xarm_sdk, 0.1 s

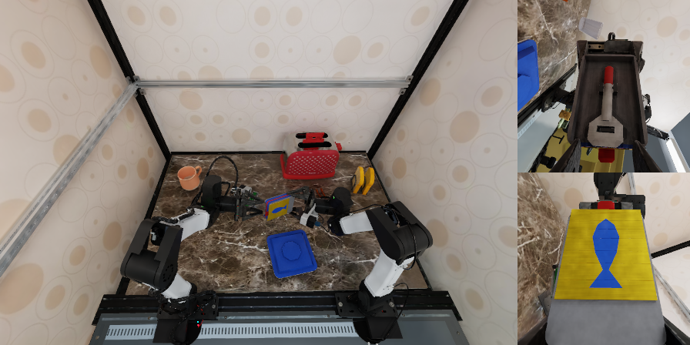R 311 -52 187, 13 99 3, 35 -8 93, 76. L 278 55 210, -7 -99 -7, 36 -9 93, 46. Camera -121 66 879, 64 -1 -77, -1 -100 0
right.set_servo_cartesian([311.1, -51.7, 187.4, 88.0, -21.2, 173.0])
right.set_gripper_position(689)
left.set_servo_cartesian([277.7, 55.4, 209.8, 94.5, 21.4, -2.5])
left.set_gripper_position(421)

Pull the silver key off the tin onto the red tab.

right.set_servo_cartesian([311.5, -51.6, 189.5, 87.8, -20.6, 173.1])
right.set_gripper_position(591)
left.set_servo_cartesian([278.7, 55.6, 212.8, 94.3, 21.0, -2.6])
left.set_gripper_position(418)
